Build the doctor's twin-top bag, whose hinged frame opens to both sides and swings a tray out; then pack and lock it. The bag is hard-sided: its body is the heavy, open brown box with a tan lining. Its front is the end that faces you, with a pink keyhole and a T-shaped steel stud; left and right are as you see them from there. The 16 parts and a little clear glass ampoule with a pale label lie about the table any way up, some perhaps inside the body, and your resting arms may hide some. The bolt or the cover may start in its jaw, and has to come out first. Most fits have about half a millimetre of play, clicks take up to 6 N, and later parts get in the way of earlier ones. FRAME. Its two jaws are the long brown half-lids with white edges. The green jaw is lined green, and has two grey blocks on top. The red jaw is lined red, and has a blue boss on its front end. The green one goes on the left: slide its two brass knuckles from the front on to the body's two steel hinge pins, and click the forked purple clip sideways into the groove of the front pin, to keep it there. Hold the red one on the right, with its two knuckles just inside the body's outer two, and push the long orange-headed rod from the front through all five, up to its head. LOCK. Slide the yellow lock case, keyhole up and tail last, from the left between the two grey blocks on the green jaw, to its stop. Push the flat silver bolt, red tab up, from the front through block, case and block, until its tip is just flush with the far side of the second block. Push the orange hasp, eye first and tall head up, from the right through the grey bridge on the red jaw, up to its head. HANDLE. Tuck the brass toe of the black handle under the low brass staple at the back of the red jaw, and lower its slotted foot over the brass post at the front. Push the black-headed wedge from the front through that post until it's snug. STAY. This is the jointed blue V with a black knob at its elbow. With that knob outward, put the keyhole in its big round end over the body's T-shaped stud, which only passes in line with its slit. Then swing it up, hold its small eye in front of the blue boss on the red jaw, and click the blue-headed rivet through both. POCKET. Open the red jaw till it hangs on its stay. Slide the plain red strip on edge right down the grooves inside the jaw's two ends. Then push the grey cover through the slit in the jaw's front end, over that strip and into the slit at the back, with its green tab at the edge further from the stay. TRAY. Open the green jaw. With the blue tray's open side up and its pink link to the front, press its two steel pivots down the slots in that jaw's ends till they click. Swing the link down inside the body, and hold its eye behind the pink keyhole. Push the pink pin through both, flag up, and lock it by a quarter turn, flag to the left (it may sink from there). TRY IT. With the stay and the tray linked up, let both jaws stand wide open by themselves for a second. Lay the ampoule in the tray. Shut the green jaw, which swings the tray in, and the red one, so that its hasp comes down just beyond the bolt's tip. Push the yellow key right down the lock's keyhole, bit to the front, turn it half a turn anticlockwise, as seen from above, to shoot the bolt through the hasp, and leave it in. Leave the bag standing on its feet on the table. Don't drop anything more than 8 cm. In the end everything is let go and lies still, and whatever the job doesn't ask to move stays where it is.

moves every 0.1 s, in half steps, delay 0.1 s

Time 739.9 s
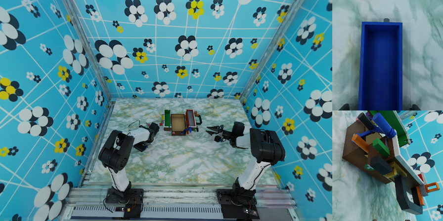C549 R566698374411514544512416552025 L449718355452585523537496593060

L494502502
L494502502
L494502502
L494502502
L496502501
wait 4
L501502502501500502460
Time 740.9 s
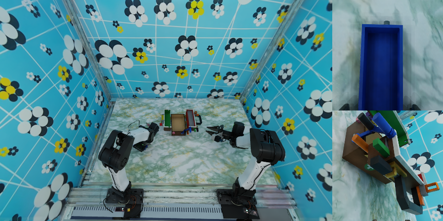C549 R566698374411514544512416552025 L448719355451584523536496593060

L503502501501502502460
L503500501500502500460
L504500499500502500463
L504500499500500500463
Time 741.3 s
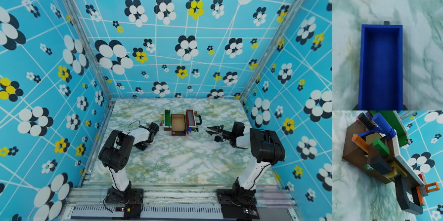C549 R566698374411514544512416552025 L448719355451584523537496593038

L504500499500500500463
L504500499
L504500499
L504500499
hold
R494492494497500499500 L502488499
R488482489494502499500 L502478499
R475466480487504499500 L503454501
R466454477483508499500 L505432504500502500490
R449450474469516501500 L516394521503508501490
